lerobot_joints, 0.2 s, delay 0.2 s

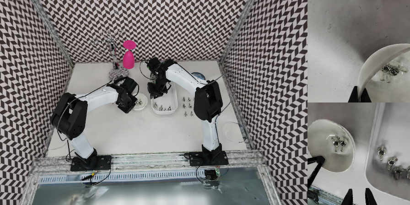R joints 35 116 104 -68 -14 28, 324 -25 137, -3 29 -96, 15 -94 -29, 19. L joints -34 98 64 -39 2 -83, 298 102 68, 20 -19 -96, 73 -63 28, 6. Camera -184 -2 891, 53 -3 -85, -4 -100 1
{"right_j1.pos": 35.1, "right_j2.pos": 116.4, "right_j3.pos": 103.6, "right_j4.pos": -67.9, "right_j5.pos": -14.3, "right_j6.pos": 27.6, "right_grip.pos": 21, "left_j1.pos": -34.1, "left_j2.pos": 98.1, "left_j3.pos": 63.5, "left_j4.pos": -38.7, "left_j5.pos": 1.6, "left_j6.pos": -83.0, "left_grip.pos": 6}

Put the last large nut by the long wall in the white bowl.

{"right_j1.pos": 35.8, "right_j2.pos": 112.8, "right_j3.pos": 90.4, "right_j4.pos": -59.9, "right_j5.pos": -5.0, "right_j6.pos": 27.6, "right_grip.pos": 21, "left_j1.pos": -34.1, "left_j2.pos": 98.1, "left_j3.pos": 63.5, "left_j4.pos": -38.7, "left_j5.pos": 1.6, "left_j6.pos": -83.0, "left_grip.pos": 0}
